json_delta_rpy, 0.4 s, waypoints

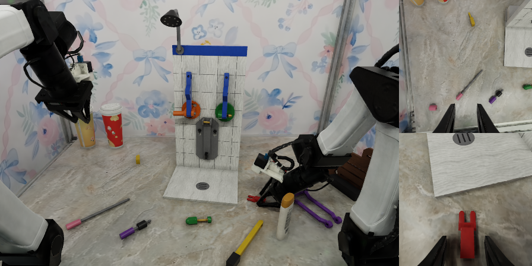R 277 -186 16, 28 65 -71, 92 -40 0, 46. L 253 289 278, 46 -5 -89, -12 -99 0, 25. Camera -317 18 484, 92 -2 -40, -2 -100 1

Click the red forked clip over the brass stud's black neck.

{"right": {"position": {"x": 1.6, "y": -1.2, "z": -0.8}, "rotation": {"roll": -0.7, "pitch": -0.3, "yaw": -0.2}, "grip": 0.51}, "left": {"rotation": {"roll": 0.0, "pitch": 0.1, "yaw": 0.0}, "grip": 0.27}}
